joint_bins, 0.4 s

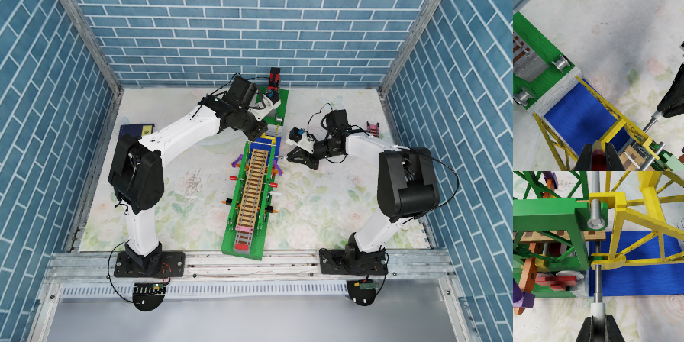R joints 8 96 55 -26 -48 -59, 325 -128 106, 15 78 -61, 98 -20 -2, 11. L joints -37 110 94 -35 12 14, 384 -32 188, 37 -54 -76, -83 -56 0, 12. Camera -171 13 890, 49 -3 -87, -1 -100 2

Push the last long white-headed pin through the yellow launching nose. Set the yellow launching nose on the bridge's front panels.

128 128 128 128 128 128 0 128 128 128 128 128 128 0
